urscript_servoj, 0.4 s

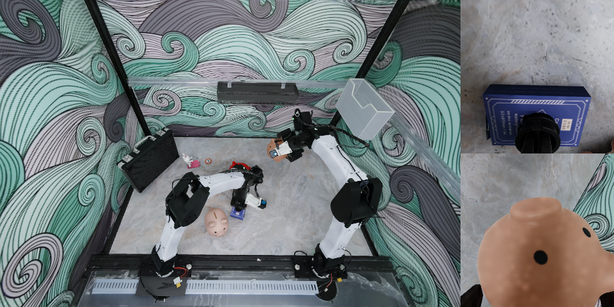R joints 12 105 102 -54 -6 -108, 454 -195 226, 52 20 -83, 71 45 55, 94. L joints -50 118 90 -62 0 55, 243 11 47, 0 1 -100, -97 26 0, 5. Camera -149 66 868, 66 -1 -75, 0 -100 2
servoj([0.2016, 1.8342, 1.7808, -0.9494, -0.0963, -1.8782]) # right
rq_move(12) # right
servoj([-0.8659, 2.0657, 1.5623, -1.0805, -0.0049, 0.9600]) # left
rq_move(241) # left

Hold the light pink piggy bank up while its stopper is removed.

servoj([0.2191, 1.8412, 1.7960, -0.9598, -0.0860, -1.8615]) # right
rq_move(114) # right
servoj([-0.8694, 1.9556, 1.6580, -1.2674, -0.0123, 0.9904]) # left
rq_move(137) # left
